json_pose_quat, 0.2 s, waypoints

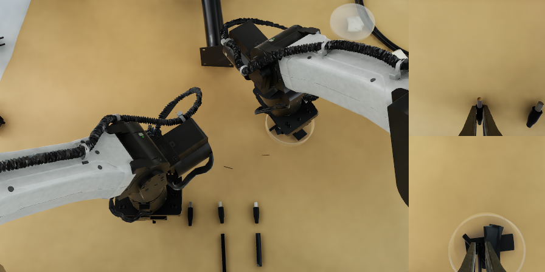R 341 -151 31, 18 -31 -93, -85 -53 1, 12. L 163 96 15, -3 3 -100, 3 -100 -3, 8. Camera 2 -3 711, 40 2 -92, 1 -100 -1
{"right": {"position": [0.341, -0.151, 0.031], "rotation": [0.094, 0.860, -0.476, 0.159], "gripper": 0.012}, "left": {"position": [0.163, 0.096, 0.015], "rotation": [0.016, -1.000, -0.013, 0.013], "gripper": 0.008}}

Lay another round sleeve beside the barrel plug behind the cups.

{"left": {"position": [0.162, 0.091, 0.016], "rotation": [0.004, -1.000, -0.003, 0.003], "gripper": 0.004}}
